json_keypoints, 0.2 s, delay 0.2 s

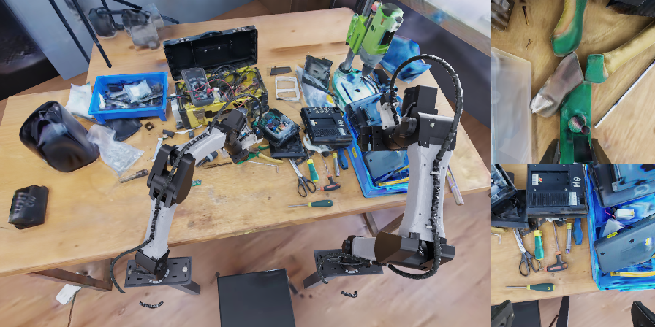R 274 -357 311, 47 1 -88, -1 -100 -1, 93. L 411 18 27, 15 -31 -94, -90 -43 -1, 27. Camera -146 19 989, 48 -1 -88, -5 -100 -1
{"right": {"points": [218.2, -358.2, 416.6, 274.8, -300.9, 311.2, 273.8, -414.1, 309.9]}, "left": {"points": [392.9, 55.2, 139.5, 390.4, 8.4, 26.7, 432.5, 28.2, 27.1]}}

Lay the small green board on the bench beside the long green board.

{"left": {"points": [388.2, 57.1, 132.3, 389.7, 15.0, 18.8, 418.1, 28.4, 18.5]}}
